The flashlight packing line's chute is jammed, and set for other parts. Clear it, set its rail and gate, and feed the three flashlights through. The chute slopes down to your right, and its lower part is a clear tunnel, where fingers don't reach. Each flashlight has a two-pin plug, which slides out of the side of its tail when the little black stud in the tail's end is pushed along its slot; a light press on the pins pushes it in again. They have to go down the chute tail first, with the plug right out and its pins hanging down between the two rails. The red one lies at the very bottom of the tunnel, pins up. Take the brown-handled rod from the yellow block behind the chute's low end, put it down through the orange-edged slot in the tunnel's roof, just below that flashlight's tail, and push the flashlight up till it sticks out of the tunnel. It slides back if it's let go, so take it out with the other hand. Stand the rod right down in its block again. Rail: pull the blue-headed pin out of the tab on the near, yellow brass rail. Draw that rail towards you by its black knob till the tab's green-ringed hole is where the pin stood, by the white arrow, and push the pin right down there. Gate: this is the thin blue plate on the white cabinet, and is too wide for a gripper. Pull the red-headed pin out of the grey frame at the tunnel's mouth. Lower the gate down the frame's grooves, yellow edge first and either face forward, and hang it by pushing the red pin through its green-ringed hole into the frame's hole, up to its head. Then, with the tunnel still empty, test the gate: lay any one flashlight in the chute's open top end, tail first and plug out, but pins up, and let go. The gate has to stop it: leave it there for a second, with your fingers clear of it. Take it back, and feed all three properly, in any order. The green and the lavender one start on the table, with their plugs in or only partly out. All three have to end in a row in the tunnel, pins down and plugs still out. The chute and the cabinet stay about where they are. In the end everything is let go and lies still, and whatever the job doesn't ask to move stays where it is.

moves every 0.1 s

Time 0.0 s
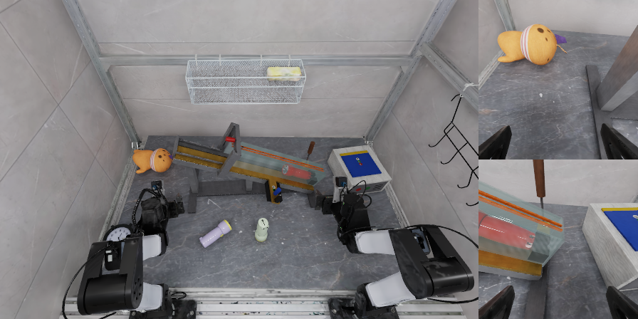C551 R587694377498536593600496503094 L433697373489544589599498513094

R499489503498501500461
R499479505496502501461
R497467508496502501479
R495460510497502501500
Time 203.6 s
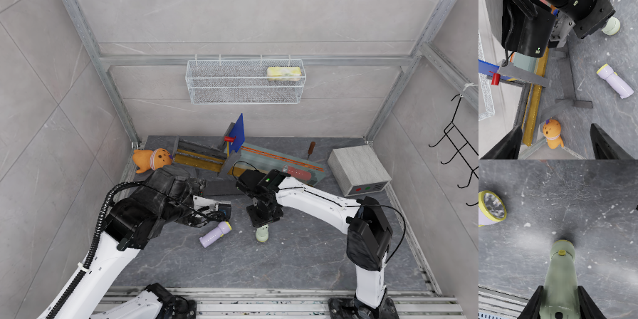C551 R521692343497600506594501535035 L479641338536570561488569428072

R529463479498501494490
R528465480498501495490
R519469484503498502490
R512477489506494509490
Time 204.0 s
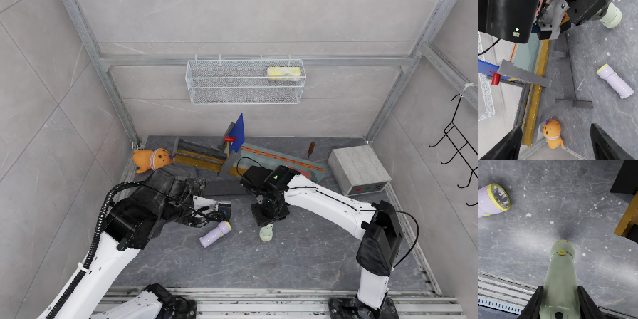C551 R524683340495600507593502536035 L479641338536570561488569428072

R506484492508491513490
R501486494510488517490
R495485499511487519490
R492485500512487521490
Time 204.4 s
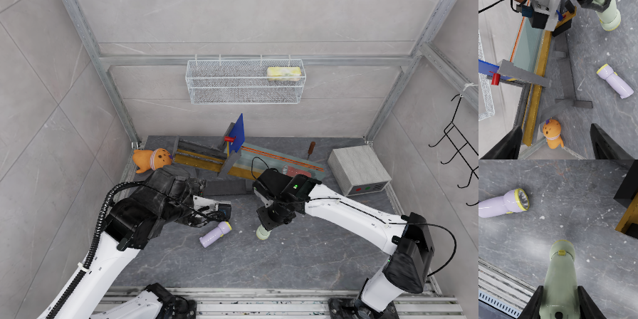C551 R524680338478596516588513546035 L479641338536570561488569428072

R490483502513486522490
R490483503513486523490
R489482504514486523490
R488480504514486524490
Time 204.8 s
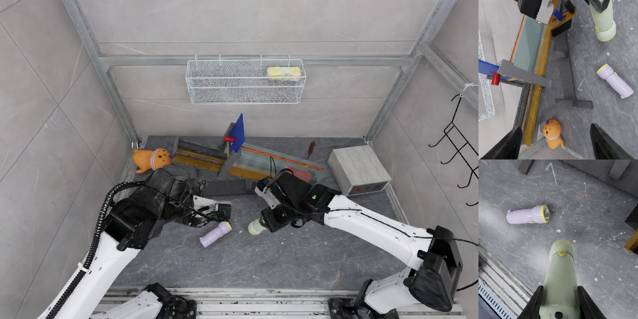C551 R522676338456587523578524558035 L479641338536570561488569428072

R487479504514486524490
R486477503515486525490
R486475503516486525490
R486474502516486525490
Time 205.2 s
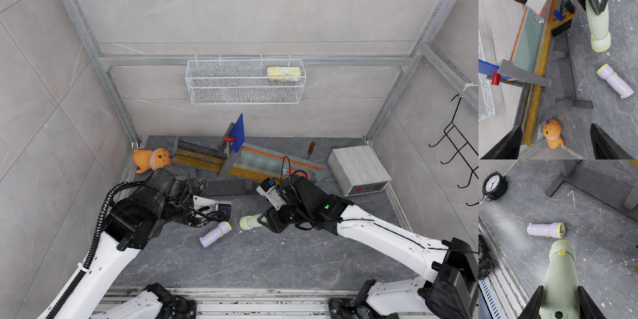C551 R519673339436572527564531570035 L479641338536570561488569428072

R486472503516486526490
R487471502517486526490
R487470501517486526490
R487468500518485526490
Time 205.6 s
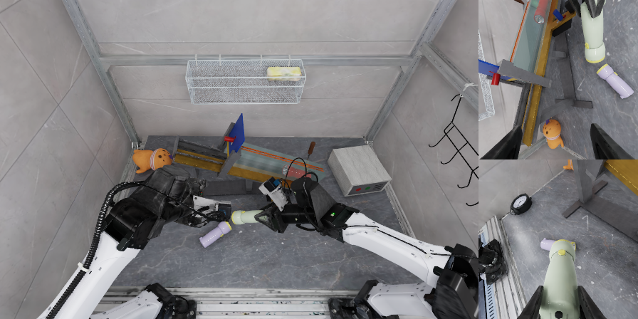C551 R516670340420554526549535580035 L479641338536570561488569428072

R487468500516486527490
R488470500514487527490
R490470499514487525490
R490472499514487524490
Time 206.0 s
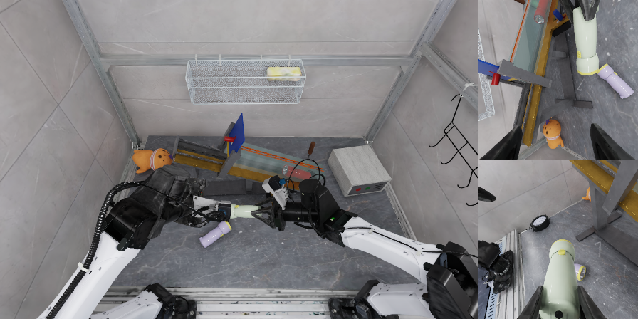C551 R512664341408531522533534588035 L479641338536570561488569428072

R492474498513488522490
R494476497513489521490
R496477496512490519490 L507499497500498501500
R498479497511491517490 L513499495500497502500
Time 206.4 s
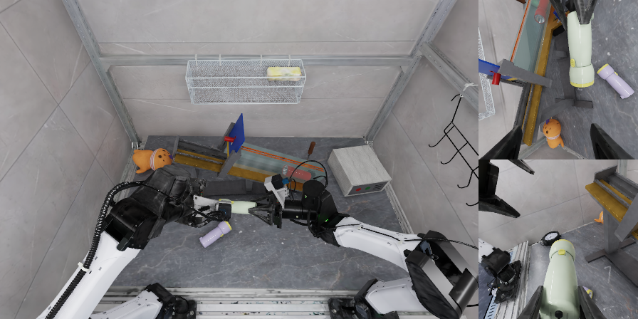C551 R509660342402512516518529594035 L480641338536570561488569429072

R500482497509492515490 L515499493499495502500
R502486497507495511490 L507502496499494502500
R502487496507494511490 L497503499499493502500
R501487496507494512490 L493504500499494502500
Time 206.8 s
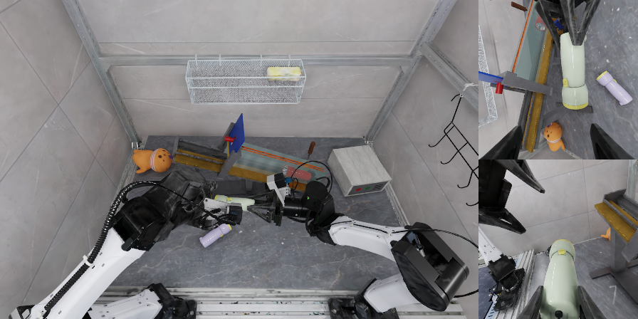C551 R508655342400499510509523597035 L485640337536570562488569429072

R502492498506495510490 L494504499499496502500
R504495498504497506490 L494504499498497502500
R506495497502499504490 L495504498498497502500
R505494498502500503490 L497503498499499501500
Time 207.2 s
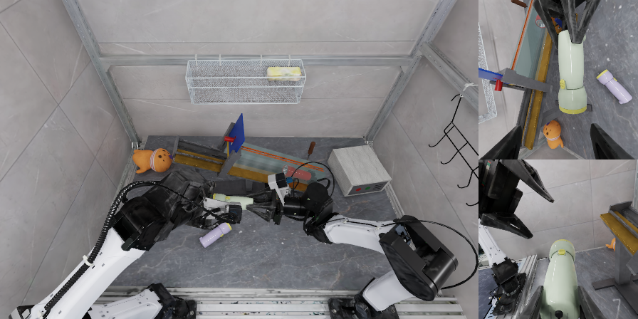C551 R507654341400493506505520598035 L484640337534570562489569428072

R505494500 L500502498
R504494502501501502490 L501501498500501500500
R504492503502502502490 L502501498500502500500
R503491503502502502490 L502501499
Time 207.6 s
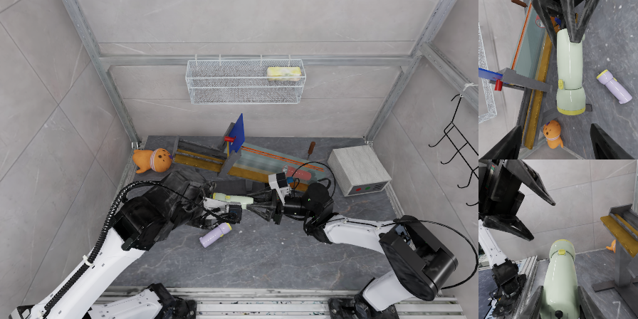C551 R507653341401492506504519598035 L484640337534570562489569428072

R503492502502502502490 L502501499
R504492502 L502501499
R504492502
R504492502
R503492502
R503492502
R503492502
R504493502
R504493502
R503493502
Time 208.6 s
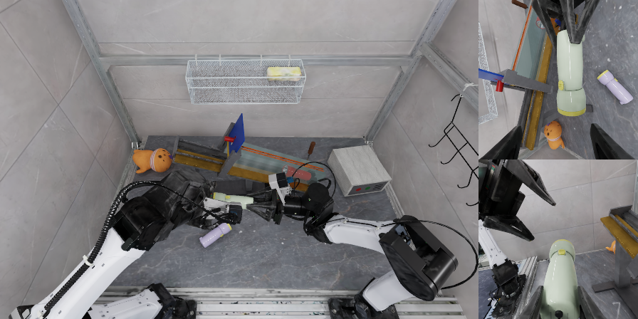C551 R507653341401491506504519598035 L484640337535570562489569429072

R503493502
R503494502
R503494502
R503494502
R503494502
R503494502
R503494502
R503495502
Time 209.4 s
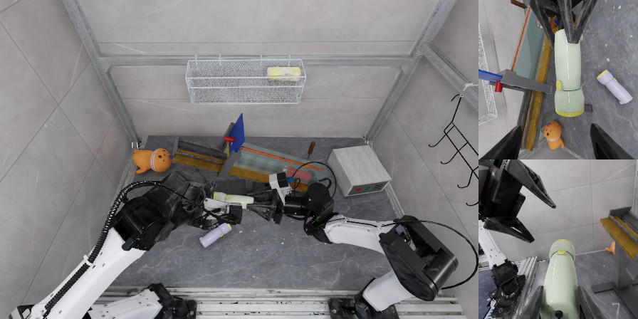C551 R507652341401491506504518598035 L484640337535570562488569429072

R503495502
R502496501
R502496501
R501497501
R501497501
R502497501
R501497501
R501497501
R501497501
R501497501
R501497501
R501497501
R501498500
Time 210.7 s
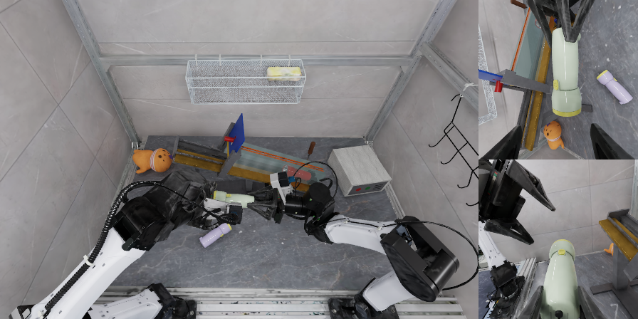C551 R508651342401490507505517598035 L484640337535570562488569429072

hold
hold
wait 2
L500506502500502498500
L501513504499503496500
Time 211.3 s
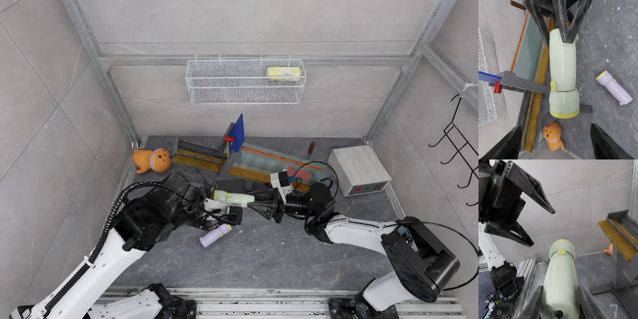C551 R508651342401490507505517598035 L485642336536570561488569428072

L502517505499504494500
L504516507500505493500
L508513509501505493500
L511510510502505493500
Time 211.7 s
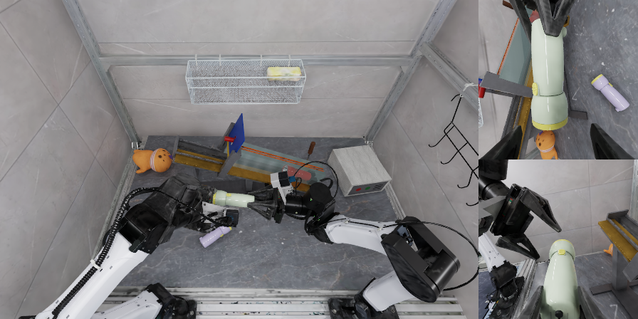C551 R508651342401490507505517598035 L484649338540570558489567427072

L512507512503504494500
L511505512503503496500
L510502511503502497500
L507500509
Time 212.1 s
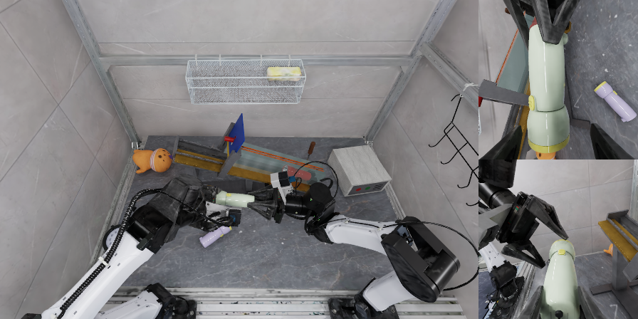C551 R508651342401490507505517598035 L487652340545568558490569428072

L506502509
L505504508
L505506508
L505507508
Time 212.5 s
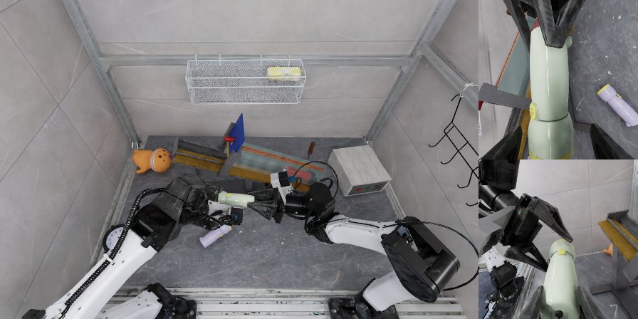C551 R508651342401490507505517598035 L489653342545567559490569429072

L504506508
L503503506
L502501505
L501501504
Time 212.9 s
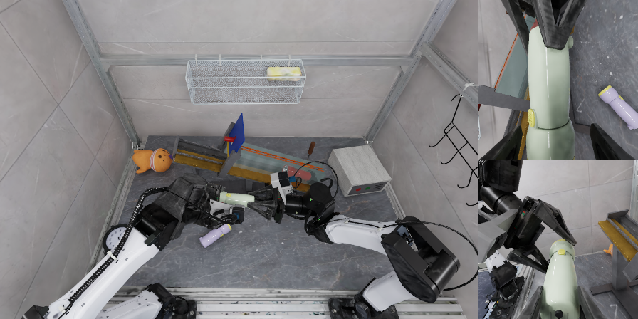C551 R508651342401490507505517598035 L489654343545567559490569429072

L501501503
L501501503
L500502503
L500502503
L500502502
L500502503
L500502503
L500502502
L500502502
L500502502
L500502502
L500502502
R500500501 L500502502499499500460
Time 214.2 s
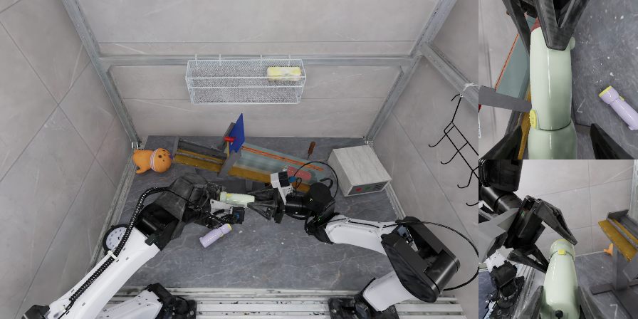C551 R508651342401490507505517598035 L490654343546567559490569429062

L500501502499499500460
R501500501500499500516 L500500502500500500460
R500499501500500500516 L499501500499500500460
R500499501500500500514 L499501500499500500460
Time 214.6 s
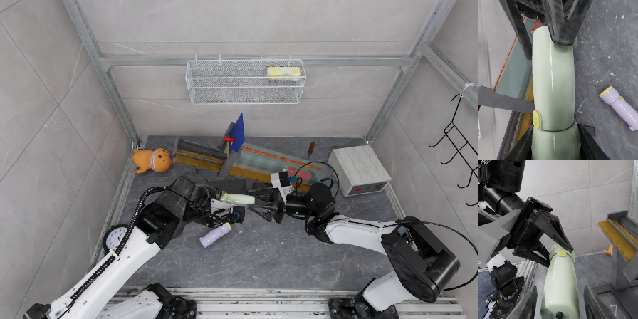C551 R508651342401489507505517598049 L490654344545567559490569429044

L499500500499500500460
R499502501
R499503501
R513505498498499498500
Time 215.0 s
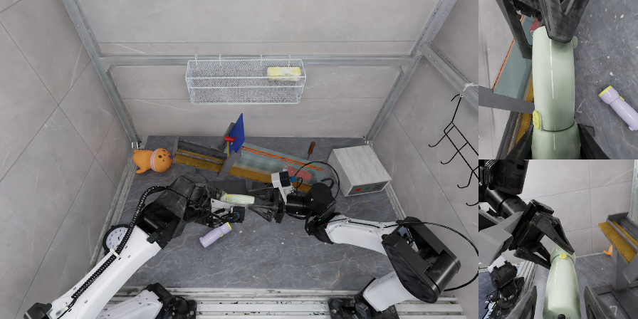C551 R508650342401489507505516599049 L490655344545567558490569428044

R523507495498498498500 L500498499
R530509492497498498500 L500498499
R525509489497496498500 L500498500
R513508489478493500460 L500497500
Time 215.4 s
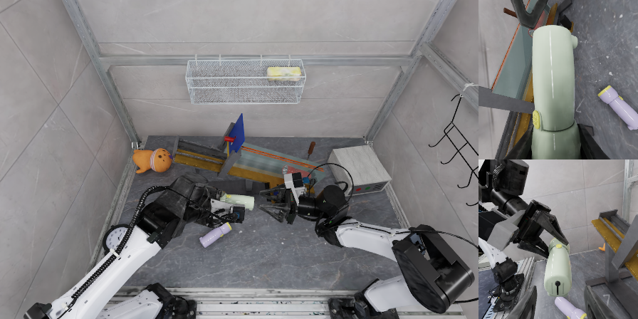C551 R517651341401490510507519598040 L490655344545568558490569428044

R505506492458491501460 L500497500
R500506494442489503469 L500497500
R500505496434489503489 L500497500
R500506497430489503500 L500497500
